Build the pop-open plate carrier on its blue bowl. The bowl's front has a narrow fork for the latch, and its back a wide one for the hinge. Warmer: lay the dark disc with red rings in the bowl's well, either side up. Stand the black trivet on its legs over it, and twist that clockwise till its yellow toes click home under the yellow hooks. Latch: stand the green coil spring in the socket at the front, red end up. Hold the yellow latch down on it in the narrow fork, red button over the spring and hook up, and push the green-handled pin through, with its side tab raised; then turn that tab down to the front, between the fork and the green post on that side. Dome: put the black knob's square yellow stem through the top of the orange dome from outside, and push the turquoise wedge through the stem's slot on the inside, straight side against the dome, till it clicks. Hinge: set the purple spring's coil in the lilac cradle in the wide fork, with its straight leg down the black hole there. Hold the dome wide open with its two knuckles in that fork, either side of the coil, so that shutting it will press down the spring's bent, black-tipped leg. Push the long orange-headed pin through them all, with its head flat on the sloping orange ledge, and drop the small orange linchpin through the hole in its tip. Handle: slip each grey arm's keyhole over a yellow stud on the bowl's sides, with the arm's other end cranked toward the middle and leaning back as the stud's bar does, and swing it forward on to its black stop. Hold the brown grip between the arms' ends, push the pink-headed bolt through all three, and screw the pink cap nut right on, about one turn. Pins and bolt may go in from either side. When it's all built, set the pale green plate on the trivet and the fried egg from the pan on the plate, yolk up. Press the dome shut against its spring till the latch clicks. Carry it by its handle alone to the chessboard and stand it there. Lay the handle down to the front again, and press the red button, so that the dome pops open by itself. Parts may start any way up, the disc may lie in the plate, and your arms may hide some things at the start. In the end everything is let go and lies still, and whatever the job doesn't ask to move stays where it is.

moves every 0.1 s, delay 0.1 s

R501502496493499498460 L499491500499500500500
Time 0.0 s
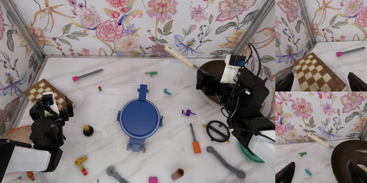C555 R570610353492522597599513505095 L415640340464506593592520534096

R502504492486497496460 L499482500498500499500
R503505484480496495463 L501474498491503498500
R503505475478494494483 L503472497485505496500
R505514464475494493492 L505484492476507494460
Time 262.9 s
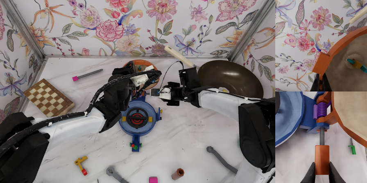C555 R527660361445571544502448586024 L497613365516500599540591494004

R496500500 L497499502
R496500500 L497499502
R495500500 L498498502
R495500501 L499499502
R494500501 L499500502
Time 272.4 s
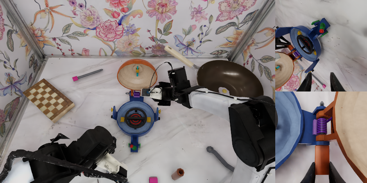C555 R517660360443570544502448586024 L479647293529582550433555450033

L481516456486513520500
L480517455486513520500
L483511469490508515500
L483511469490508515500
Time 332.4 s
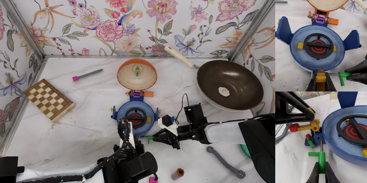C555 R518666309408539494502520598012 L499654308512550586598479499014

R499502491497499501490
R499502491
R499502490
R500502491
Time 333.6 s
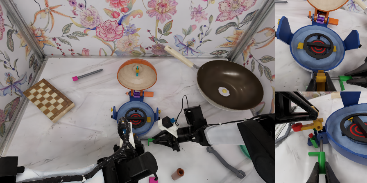C555 R518666307408538493502523597012 L499654308512550586598479499014

hold
L499500501500500499490
L499501502500499498490
L499502502
L499504501
L499505501
L498507501500500500490
L497506500
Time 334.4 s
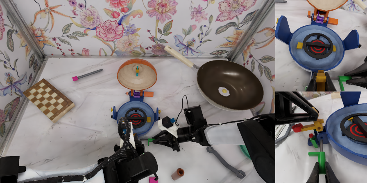C555 R518666307408538493501523597012 L499654308512550586598479499014

L496506500
L493505500
L492505500
L489506500500499502490
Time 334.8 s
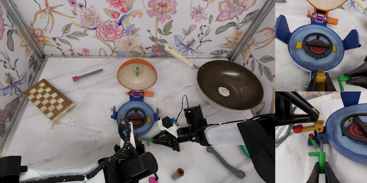C555 R518666307408538493501523597012 L499655308513550585598478498014

L487505500500499503490
L487505499500499506490
L487506498500499510490
L489504499500499512490
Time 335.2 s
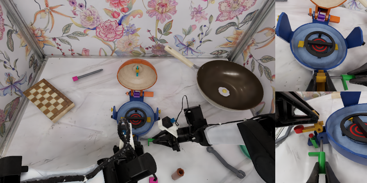C555 R518666307408538493501523597012 L498656308512551585598480499014

L490504499501499514490
L490504500501499515490
L490504500502499515490
L490503500502499515490
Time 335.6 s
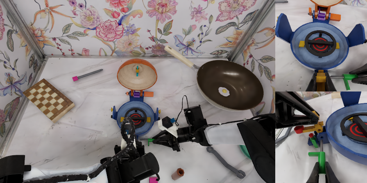C555 R518666307408538492501523597012 L498656308508553585599487498014

L490503500502498515490
L491503500502498514490
L493502500502498513490
L496501501502499510490
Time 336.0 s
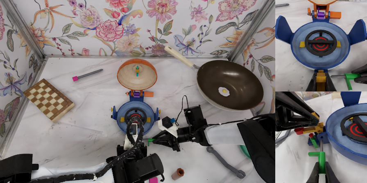C555 R518667307408538492501523597012 L499657307503553585600497498014

L499500502503499507490
L501500502503499503490
L504499502503499500490
R499500501 L504500501503499498490
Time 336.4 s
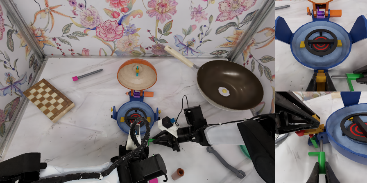C555 R518667307408538492501523597012 L500658308501553585600501498014

R498500502 L505500501503500497490
R498500502 L503502502503499496490
R497500502 L501503503502499496490
R497499502 L498505502502499498490
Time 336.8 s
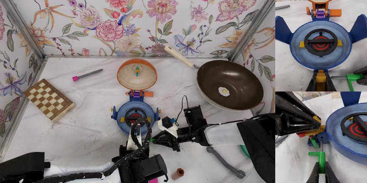C555 R518667307408538492501523597012 L500659308501553585600501498014

R497499501 L496507501501499500490
R497499502 L497507500
R497499502 L496505500
R498500502 L496504500
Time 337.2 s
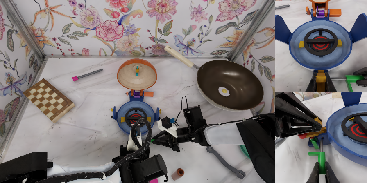C555 R518667307408538492501523597012 L500659308501552585600501499014

R498500502 L496504500
R499500502 L497504499
L497504499
L496504500
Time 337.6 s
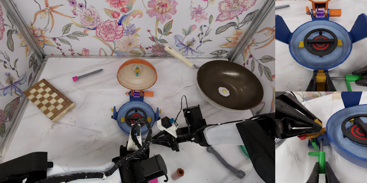C555 R517666307408537492501523597012 L500659308501552585600501499014

L496504500
L497503500
L497502499
L497502499
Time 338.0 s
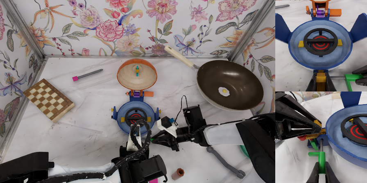C555 R517666307408538493501523597012 L500660308501552586600500499014

L497502499
L497502500
L497501500
L498501500
L498501499
L498501499
L498501500
L497501500
L498501500
R499500501 L498501500
R499499502 L498501500
R498499502 L498501499
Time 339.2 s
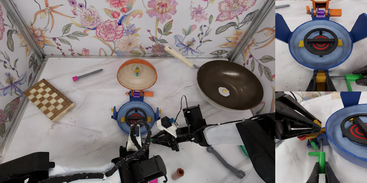C555 R517667307408538493501523597012 L500660308501551586600499499014

R498499503
R497498503
R497498503500501500490
R496498502498501500490
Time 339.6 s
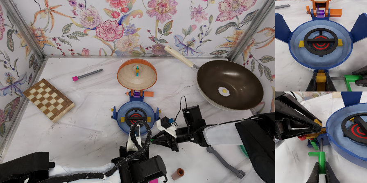C555 R517667307408538492501524597012 L500660308501551586600500499014

R496498501497500500490
R496498501496500500490
R496498502496500500490
R496499501495500500490
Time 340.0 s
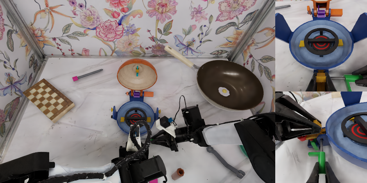C555 R516667307408538492502525597012 L500660308500551586600501499014

R496499500494500500490
R496499498492500500490
R496499497489500500490
R496499496487500500490
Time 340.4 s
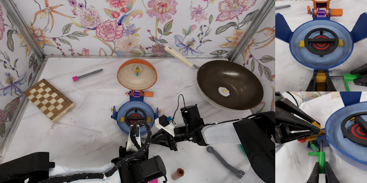C555 R515667307408537490502530595012 L499660308500551586600501499014

R496499496486500501490
R496499496485500501490
R495499496485499501490
R495499496486499501490
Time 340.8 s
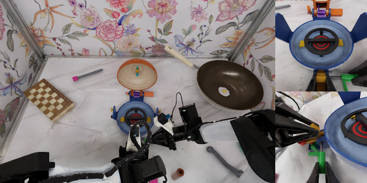C555 R514667307408536487502540592012 L499660308500551586600501499014

R495499496486499500490
R496499497487499500490
R496499497488499500490
R496499499492499501490
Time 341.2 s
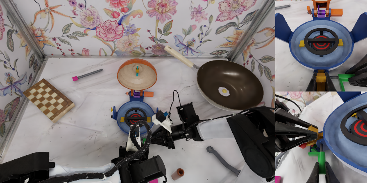C555 R513667307408534483502548588012 L499660308500551586600501499014

R497500500496499501490
R498499500
hold
hold
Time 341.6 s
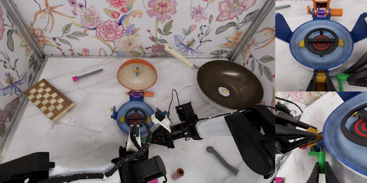C555 R512667308407533482501551586012 L499660308500551586600501499014

hold
hold
hold
hold
hold
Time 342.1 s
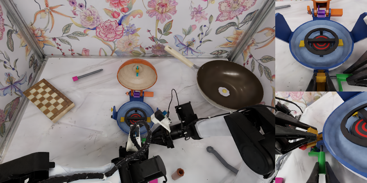C555 R512667308408533481501551586012 L499660308500551586600501499014

hold
R498498502499501501490
R496497503499502502490
R495498503499501501490
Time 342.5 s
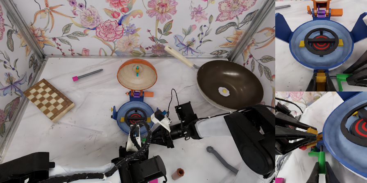C555 R512667308408533481502553585012 L499660308500551586600501499014

R496499502
R497499502
R497499502
R496499502
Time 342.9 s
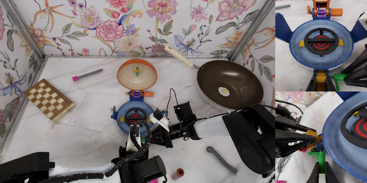C555 R511667308407533481502555584012 L499660308500551586600501499014

R496499503
R495499503503501501490
R495498503503501501490
R495498503503501501490
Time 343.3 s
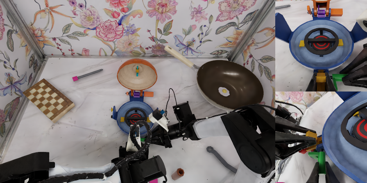C555 R509667308407532480502556583012 L499660308500551586600501499014

R495499503504500501490
R495499503504500501490
R495499502505500501490
R496499501504500501490
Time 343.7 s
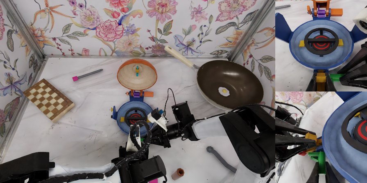C555 R509667308407532480502556583012 L499660308500551586600501499014

R496499500504500500490
R497499500504500500490
R498499500504500501490
R498499500504500501490
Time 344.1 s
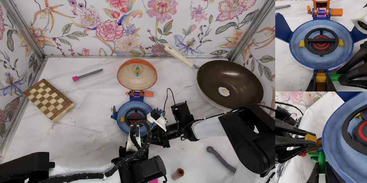C555 R508667308407532480502556583012 L499660308500551586600501499014

R498499500504499501490
R498499500503499500490
hold
hold
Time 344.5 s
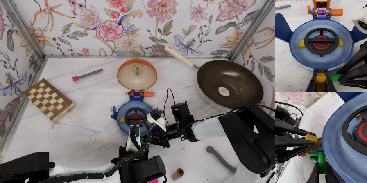C555 R508667308407532481502555583012 L499660308500551586600501499014

R499499500508500500490
R499500500513500500490
R499500500519500499490
R499499501523500499490
R500500501526500498490
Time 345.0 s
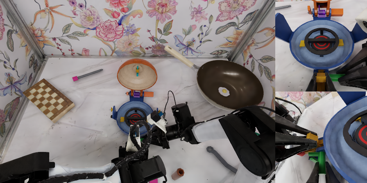C555 R508667308407534485501545589012 L499660308500551586600501499014

R500500501527500499490
R500500501527500499490
R500500501527500499490
R500499502525500498490
